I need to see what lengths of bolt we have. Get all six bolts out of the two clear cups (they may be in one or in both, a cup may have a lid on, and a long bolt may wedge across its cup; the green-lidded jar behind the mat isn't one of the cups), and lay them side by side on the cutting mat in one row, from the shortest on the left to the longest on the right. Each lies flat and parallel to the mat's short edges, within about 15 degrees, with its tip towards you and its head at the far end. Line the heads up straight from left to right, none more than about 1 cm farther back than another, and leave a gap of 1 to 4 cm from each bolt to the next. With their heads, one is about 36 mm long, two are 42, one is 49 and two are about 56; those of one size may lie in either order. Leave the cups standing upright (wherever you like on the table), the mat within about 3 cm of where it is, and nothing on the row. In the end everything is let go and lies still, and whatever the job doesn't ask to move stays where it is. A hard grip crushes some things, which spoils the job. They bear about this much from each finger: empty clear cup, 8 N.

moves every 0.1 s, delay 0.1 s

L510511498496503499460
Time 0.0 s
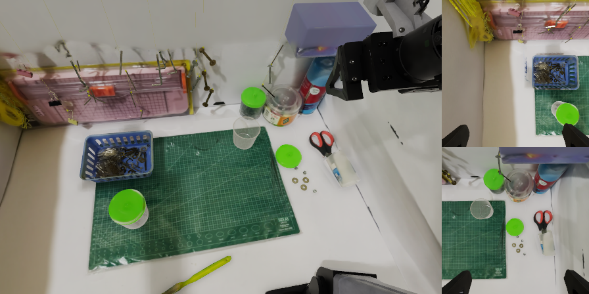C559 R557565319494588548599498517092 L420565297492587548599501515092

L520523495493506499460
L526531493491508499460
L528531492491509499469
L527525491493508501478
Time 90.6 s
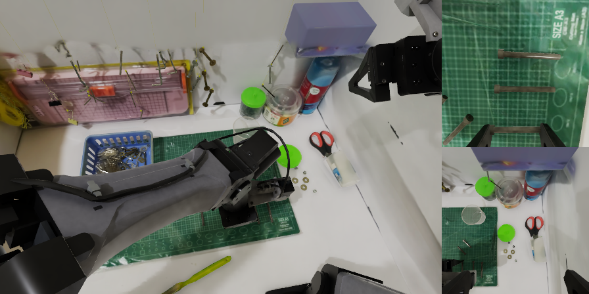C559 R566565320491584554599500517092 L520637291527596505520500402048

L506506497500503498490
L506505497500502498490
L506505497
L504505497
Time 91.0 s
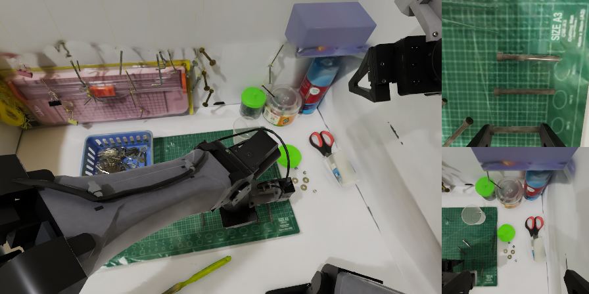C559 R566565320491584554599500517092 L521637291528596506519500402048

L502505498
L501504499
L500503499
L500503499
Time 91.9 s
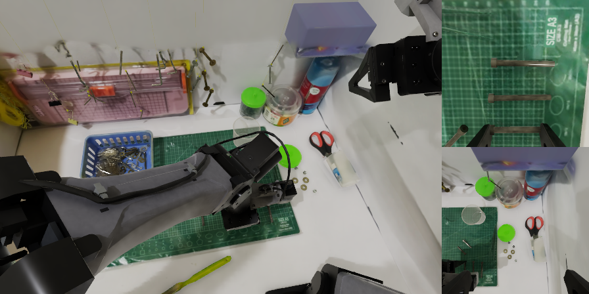C559 R566565320491584554599500517092 L522638290529595505518500402048

hold
hold
R500500500500500500460 L500498501500500500518
R500500500500500500460 L501495501500500500518
R491512498497495500460 L501492502500500500513
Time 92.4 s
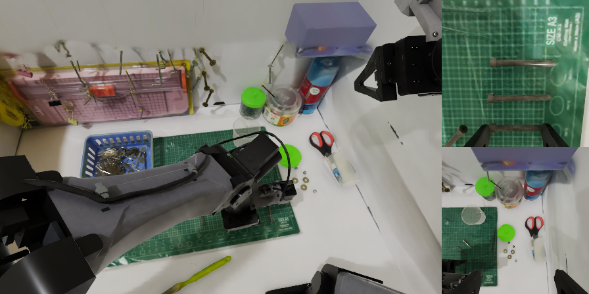C559 R566565320491584554599500517053 L522638290529595505518500402064

R482524497494491499473 L502489502
R478530496492489498482 L502487502
R475532497493486497495 L503481503
R476530498494486496500 L504477504
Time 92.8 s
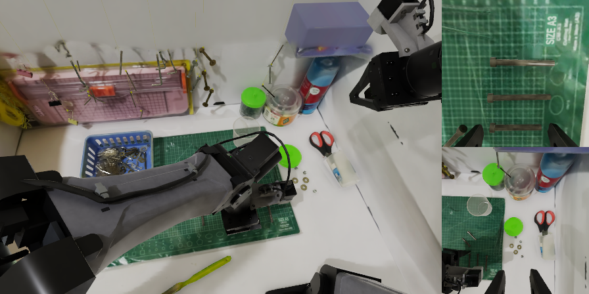C559 R560574319486588544597503526025 L522638290529596505518500402064

R479528499495487495500 L504475504
R478528499496486495500 L490472501
R478531500496486494500 L476469498
R479530500496487495500 L469466497
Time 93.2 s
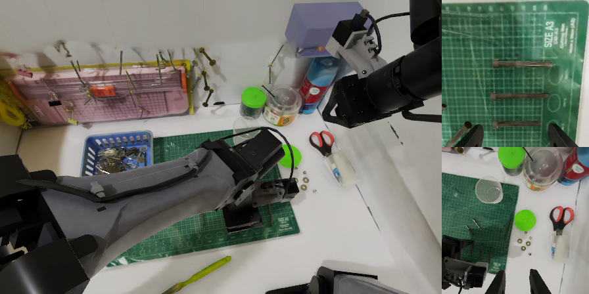C559 R552584317483592534592503539025 L521635290528596504517499401064

R478531501495487494500 L460466496
R478533502495486494500 L455470494
R479534502494487494500 L456476492
R480535501494487494500 L455477491
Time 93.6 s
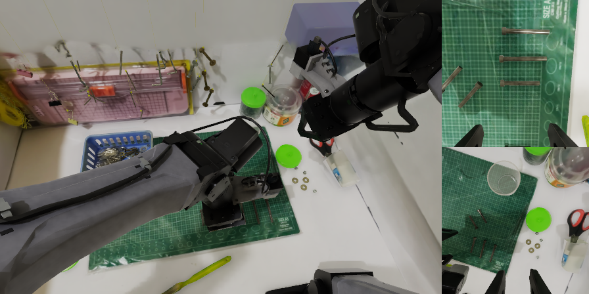C559 R544594315483595524586502552025 L509628290529595506518500402064

R480534501495487494500 L455477491
R479534500495487494500 L455478490
R478536500494486493500 L454477488
R477537500494486492500 L454478487
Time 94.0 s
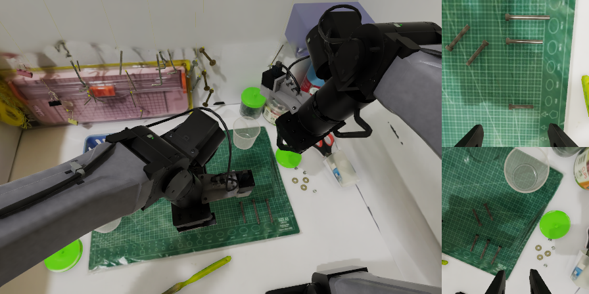C559 R538603314485597517579502561025 L498624289530595506519501402064

R479535499495486493500 L457480487
R479536498495487493500 L456480486
R480535498495487492500 L455481485498503500500
R479535498495487492500 L455482483498503500500
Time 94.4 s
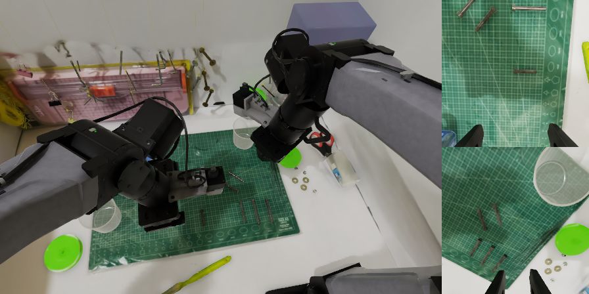C559 R530613314489599508570502571025 L485620288530595507519501402064

R479538497495486491500 L455481482498503500500
R480538496495486491500 L456482480498504500500
R481536496495487492500 L459483480498504500500
R489525497496490494500 L473487481498504500500
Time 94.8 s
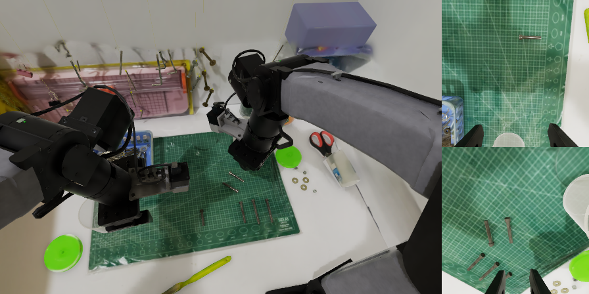C559 R521625313497600501558502581025 L470615287530595508520502402064

R497514498498494496500 L479488481498504500500
R502506499499497497500 L481488483498503500500
R502504498499498497500 L479487484
R502504497499498498500 L481487486
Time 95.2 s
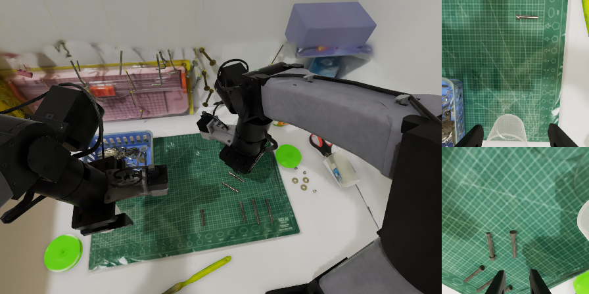C559 R520627313498600500556501583025 L463614285529596506519501402064

R502504497499498498500 L485487486
R502504497499498498500 L488486488
R501504496 L490486489
R501504496 L490485489
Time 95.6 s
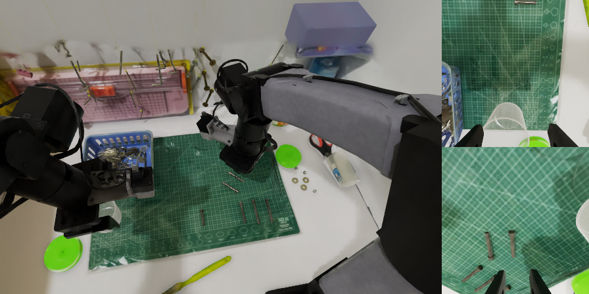C559 R520628313499600501555500584025 L459614283528596505518499402064

R501503497 L491484490
R501501499 L491484491
L495485492
L497485493
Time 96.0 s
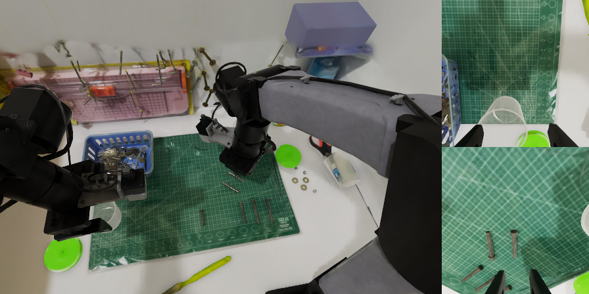C559 R520628313500600500554500584025 L457614282528596504517499402064

L499485494
L499485494
L499485495
L499485495
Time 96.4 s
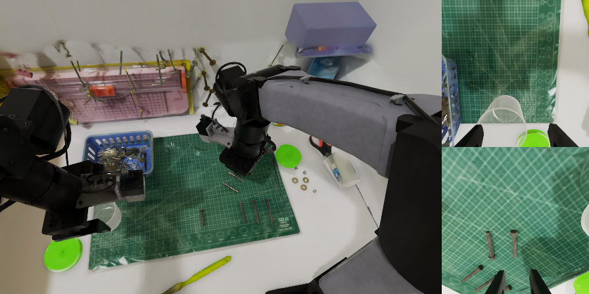C559 R520628313500600500554500584025 L457614282529596504517499401064

L499487496
L500492496
L500497497
hold
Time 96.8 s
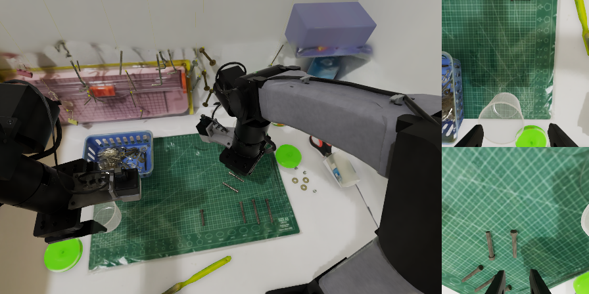C559 R520628313500600500554500584025 L456610281530595505517500401064

hold
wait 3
R499508500
R497514500499499500500
R496519499
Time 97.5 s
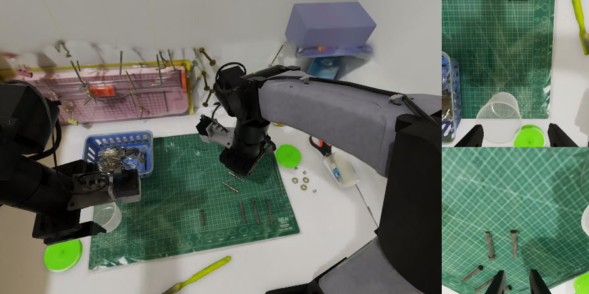C559 R520630312500600499554501584025 L456610281530595505517499401064

R495518500
R494514501502498501500
R493511502502498502500
R494508502502498502500
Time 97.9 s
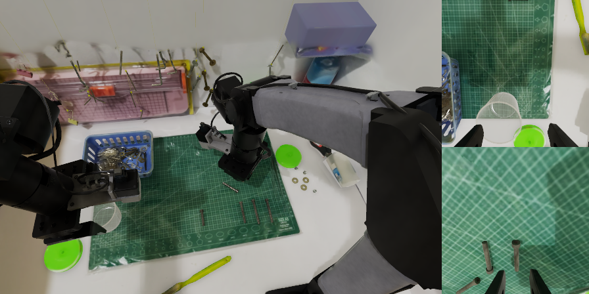C559 R520634312501600498553501584025 L456610281530595505517499401064

R495508502
R496509501
R496510501
R496508500
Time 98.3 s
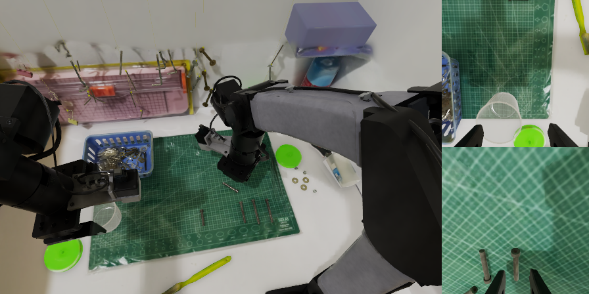C559 R519637312501600499553501585025 L456610281530595505517499401064

R496505501
R496503501
R496502500
R497502499
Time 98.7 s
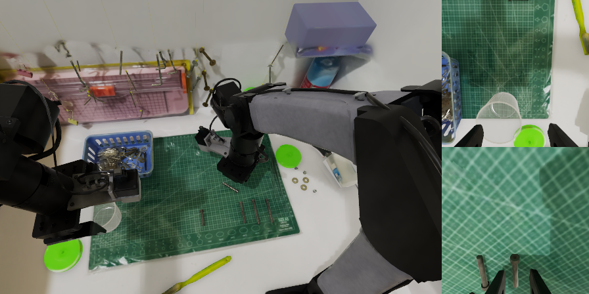C559 R519638313500600499553501585025 L456610281530595505517499401065

R497502499
R497502499
R498501500
hold
